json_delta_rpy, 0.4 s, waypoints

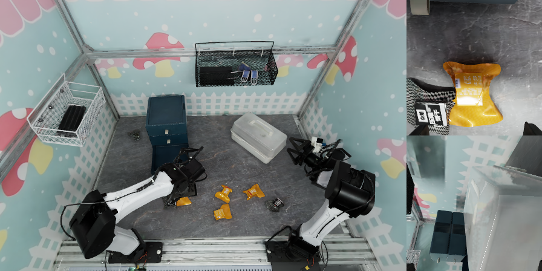R 413 -373 143, 81 58 -9, 4 -21 -98, 90. L 215 132 88, 27 5 -96, 14 -99 -1, 71. Camera -119 45 883, 63 0 -78, -1 -100 0

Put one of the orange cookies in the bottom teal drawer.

{"right": {"rotation": {"roll": 0.0, "pitch": 0.0, "yaw": 0.1}, "grip": 0.98}, "left": {"position": {"x": 17.9, "y": 9.5, "z": -69.8}, "rotation": {"roll": 1.4, "pitch": -7.6, "yaw": -4.6}, "grip": 0.75}}
